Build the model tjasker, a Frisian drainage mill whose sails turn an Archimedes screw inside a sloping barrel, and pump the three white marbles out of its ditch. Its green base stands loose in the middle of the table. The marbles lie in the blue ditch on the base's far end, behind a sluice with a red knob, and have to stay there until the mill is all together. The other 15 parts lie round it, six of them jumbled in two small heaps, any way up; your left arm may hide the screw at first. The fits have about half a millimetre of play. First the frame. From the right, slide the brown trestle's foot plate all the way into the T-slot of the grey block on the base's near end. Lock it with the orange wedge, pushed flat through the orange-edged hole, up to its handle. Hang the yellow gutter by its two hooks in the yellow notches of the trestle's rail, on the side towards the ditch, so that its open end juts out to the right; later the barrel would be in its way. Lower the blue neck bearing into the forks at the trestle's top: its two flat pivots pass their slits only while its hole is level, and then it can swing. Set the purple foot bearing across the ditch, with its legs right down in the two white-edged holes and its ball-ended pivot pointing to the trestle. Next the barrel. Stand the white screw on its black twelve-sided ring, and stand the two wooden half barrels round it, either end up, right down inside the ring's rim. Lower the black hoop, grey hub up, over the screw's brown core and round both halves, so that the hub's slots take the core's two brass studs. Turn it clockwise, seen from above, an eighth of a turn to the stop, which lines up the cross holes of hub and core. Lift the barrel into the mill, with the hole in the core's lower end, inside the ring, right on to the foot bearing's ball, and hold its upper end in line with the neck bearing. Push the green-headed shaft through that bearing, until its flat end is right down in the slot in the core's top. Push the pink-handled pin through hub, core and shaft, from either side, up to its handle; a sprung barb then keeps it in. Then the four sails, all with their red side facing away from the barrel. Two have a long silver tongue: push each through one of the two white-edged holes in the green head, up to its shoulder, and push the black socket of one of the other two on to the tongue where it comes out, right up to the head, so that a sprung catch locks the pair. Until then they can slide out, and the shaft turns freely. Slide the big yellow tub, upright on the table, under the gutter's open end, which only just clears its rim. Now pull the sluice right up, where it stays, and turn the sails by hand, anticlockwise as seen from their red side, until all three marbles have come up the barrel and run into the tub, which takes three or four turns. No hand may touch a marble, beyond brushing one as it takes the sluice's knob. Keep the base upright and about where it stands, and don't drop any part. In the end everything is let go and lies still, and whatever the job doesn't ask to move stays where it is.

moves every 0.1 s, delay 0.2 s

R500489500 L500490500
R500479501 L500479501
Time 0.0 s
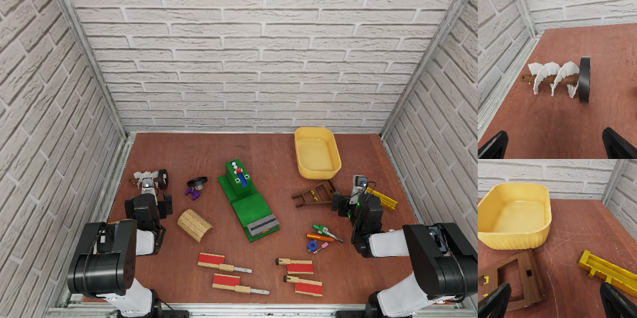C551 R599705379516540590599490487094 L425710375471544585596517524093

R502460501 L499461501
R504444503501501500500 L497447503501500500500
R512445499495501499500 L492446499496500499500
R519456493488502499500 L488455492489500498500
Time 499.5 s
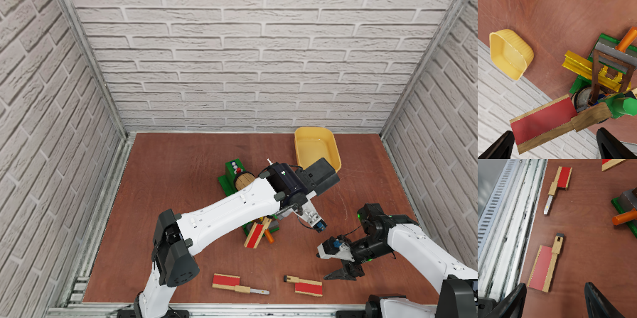C551 R562704315431571489488505599062 L537665355511581558428546449081

R506516482494506480500 L485503494498498509500
R508513489495507485500 L485502495499499509500
R508513492497509486500 L486502496499499509500
R508513492499510486500 L486502497499499508500
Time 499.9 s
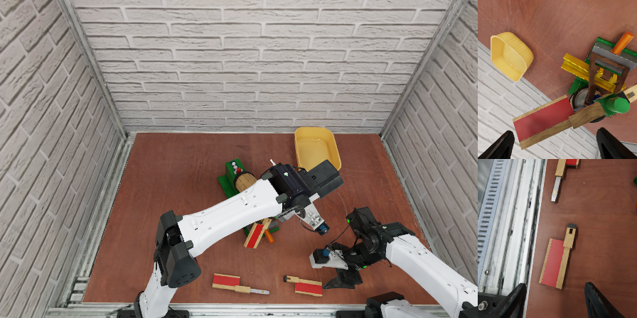C551 R561707310443581488491508599062 L538664353510581557428545448081

R506512491501510485500 L485502498499499508500
R507510495500510487500 L485502499500499508500
R506510497502513487500 L485502498499499508500
R506510499504515488500 L487502499499499507500
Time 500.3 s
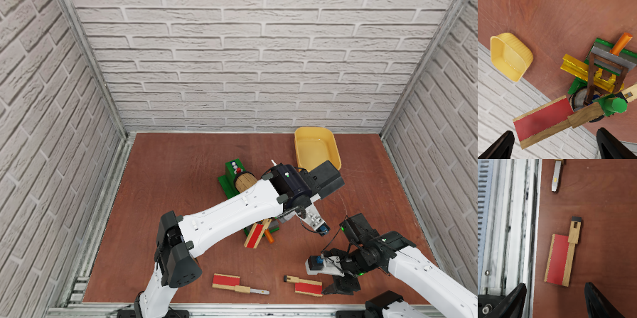C551 R561709307451587493496506600062 L538664353510582557427545448081

R505508499505514490500 L490502499499499506500
R507506503505515493500 L492502499500500504500
R508506505502513494500 L495502500
R508507504500509495500 L497501500
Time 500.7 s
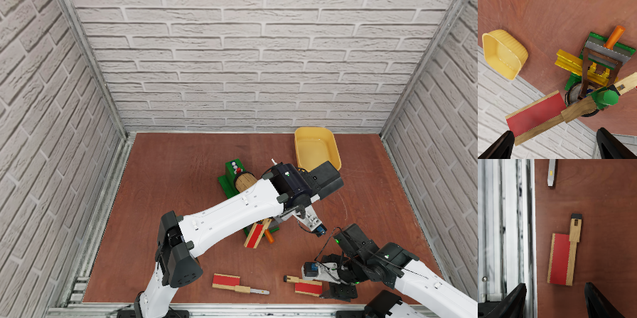C551 R560709306457590502503499600062 L535664353505582557426541447081

R507506504499506495500 L498501499
R506505503499504496500
R506505502499503496500
R505504501499502497500
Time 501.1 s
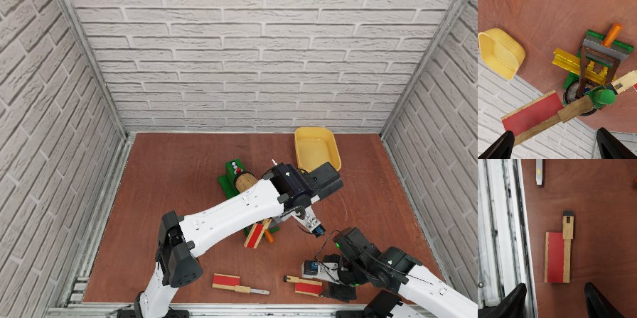C551 R561710306459591507510497599062 L535665352504582557425540447081

R504503500 L500497500
R502502499 L500496500
R501502499 L500496500
L501495500
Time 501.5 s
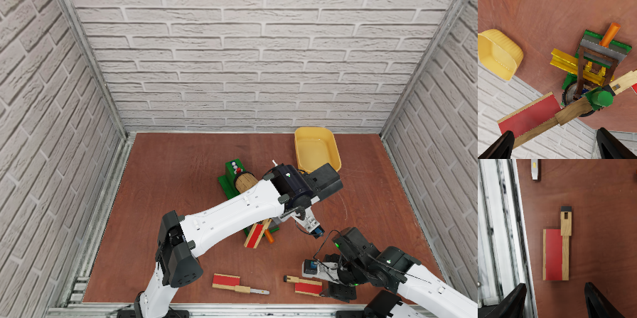C551 R561710307461592507512497599062 L534666352503583556424539447081

L500495500
L500495500
L500496500
hold
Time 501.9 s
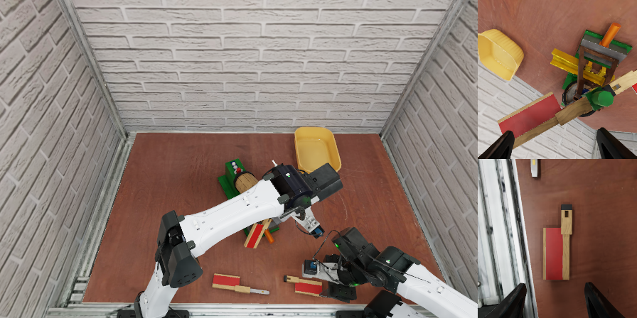C551 R562711307462592507512498599062 L534666352503582557425539447081

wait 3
L492498502496498499500
L484496504492496497500
L473493501486493494500
L464488499482491490500
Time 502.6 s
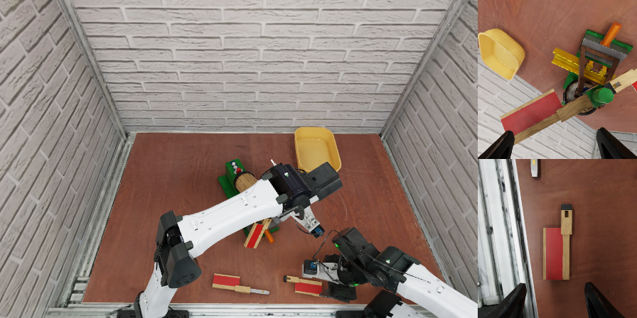C551 R562711307462592507512498599062 L534665352504583556425539447081

L462491491479491488500
L463497485478491486500
L465513478476491487500
L468526475475492487500
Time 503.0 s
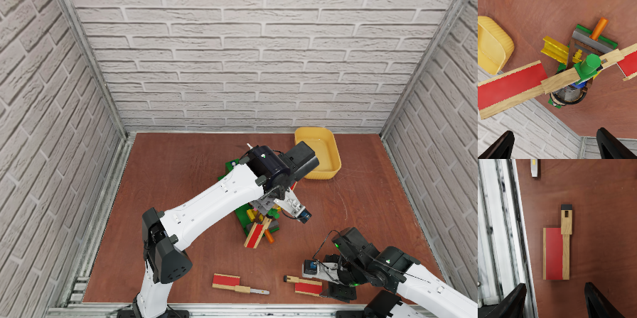C551 R562711307462592507512498599062 L522661355506589545434538435081

L473531474476492486495
L479530474478492484495
L491519480484494485492
L494518480486494484492
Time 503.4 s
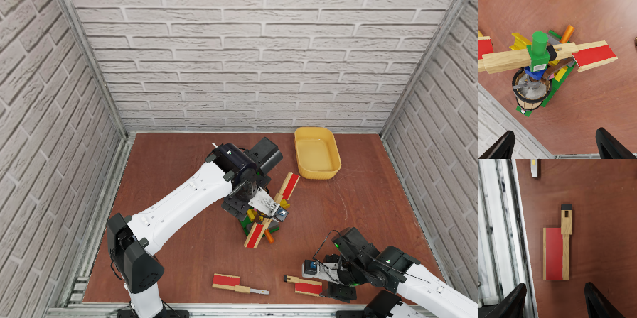C551 R562711307462592507512498599062 L507668349511596526445528421078

L493520478485493484492
L492520480486494487494
L492519478486493486500
L493520476486493484500
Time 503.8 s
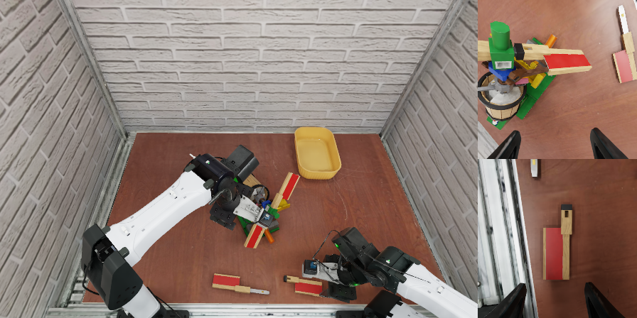C551 R562711307462592507512498599062 L500675343521597515454523414067

L493520476486494486500
L494519476486493485500
L496521474486493483500
L496522475487494485500
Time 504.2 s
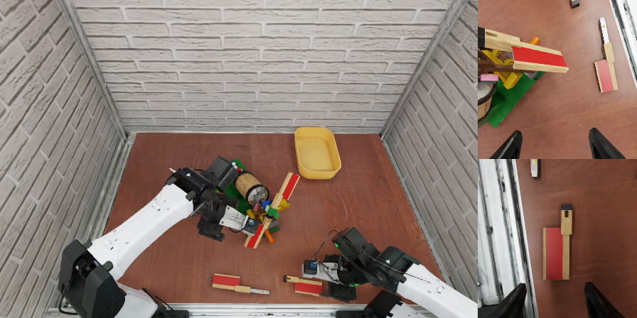C551 R562711307462592507512498599062 L494682337530595506464518409065

L498523476487494484500
L501525477488494483500
L500529477487494484500
L501531476488494484500
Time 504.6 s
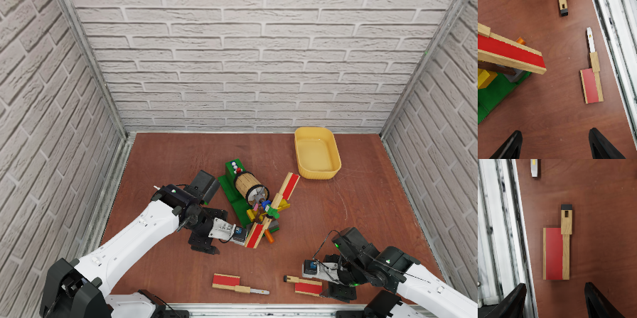C551 R562711307462592507512498599062 L489690329541591500472512405065

L504530479489495484500
L504528480490495485500
L506518486492497487500
L507513488494497487500
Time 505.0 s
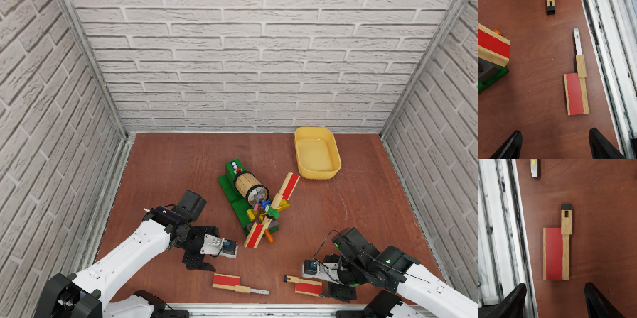C551 R562711307462592507512498599062 L485703321550586494480505402065

L507511489495498488500
L505512487494498490500
L505509488494498491500
L505507490494498492500
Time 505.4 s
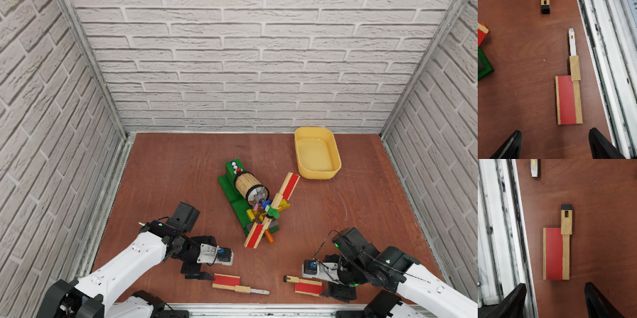C551 R562711307462592507512498599062 L485709318557582493484503401065

L505505490494498492500
L505505490494499493500
L504504490494499493500
L504504489494499494500
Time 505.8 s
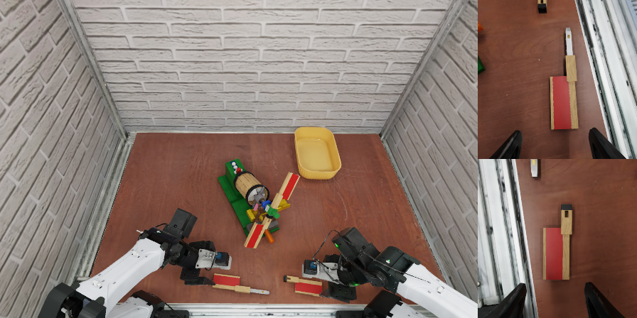C551 R562711307462592507512498599062 L485712316560579493486502401065

L504504489494499494500
L504502491494499494500
L504500492494500495500
L504498494494500496500
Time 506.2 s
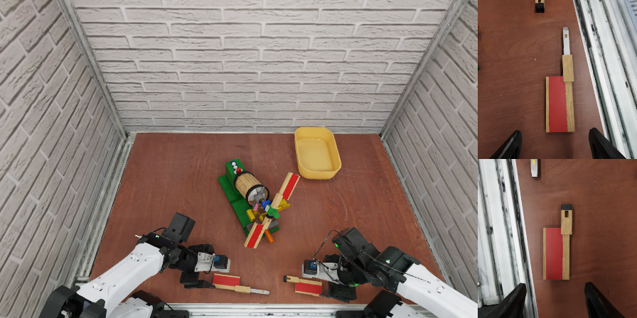C551 R562711307462592507512498599062 L485714314562578493487502401065

L504499493494500496500
L504499494495500496500
L504499494495500496500
L503500494495500497500
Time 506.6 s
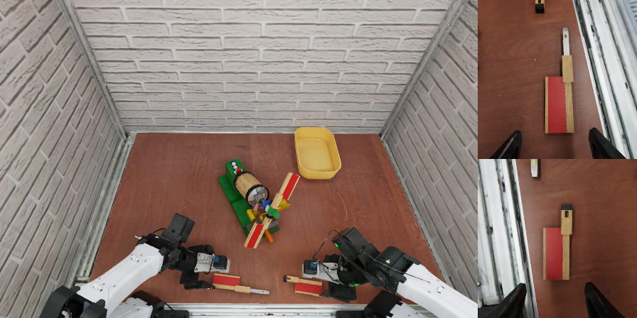C551 R562711307462592507512498599062 L485714314563577493487502401065

L502501495496500498500
L501501496497500499500
L500500498
hold
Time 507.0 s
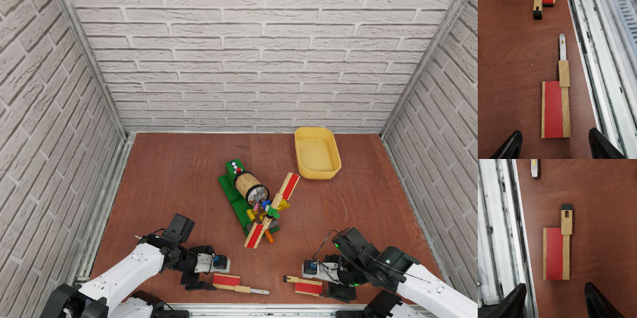C551 R562711307462592507512498599062 L486714313566575490487499401065

hold
hold
R496508500500500500495 L506508499
R492517501500500500495 L512516498
R492515502501500500495 L511515499
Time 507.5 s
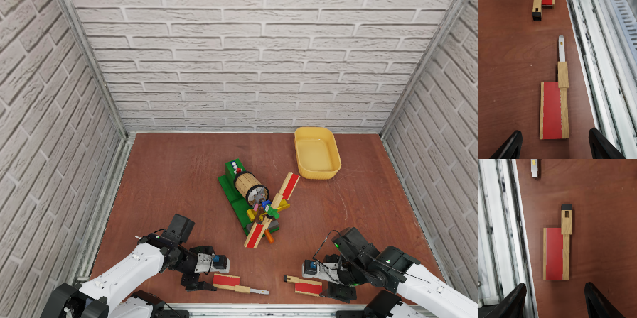C551 R562711307462592507512498599062 L486714313566574490487498401065

R490514506502501501494 L512514504
R488511510504502502495 L513511510505498500500
R488513509504502501500 L513513509505498500500
R491509509503502500500 L509510509505498501500
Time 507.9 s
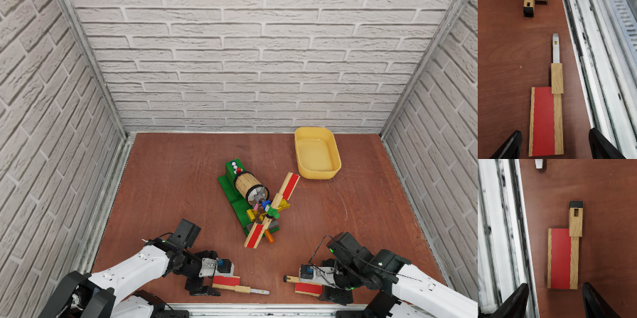C551 R560717305463593504511500599057 L489719310566574486486494401065

R492507510504503501500 L506508510505498501500
R494506511505503501500 L504508510505498501500
R496507509504502500500 L503509507505499501500
R497508508504502500500 L502510506504499501500
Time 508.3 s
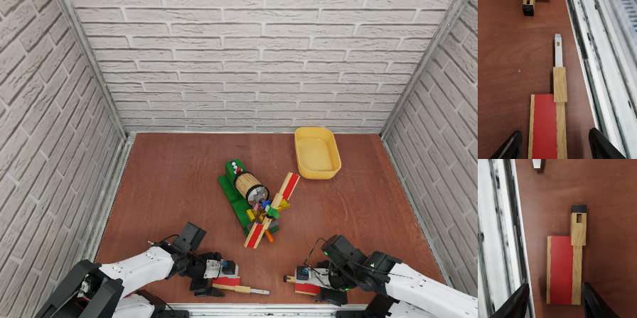C551 R558720305462592503511501599056 L491722311567573487487494401065

R497508508504502500500 L503509506505500501500
R497507508504502500500 L502508507505500501500
R497505508504502500500 L502507507505500501500
R497504508504501500500 L502506507505499501500
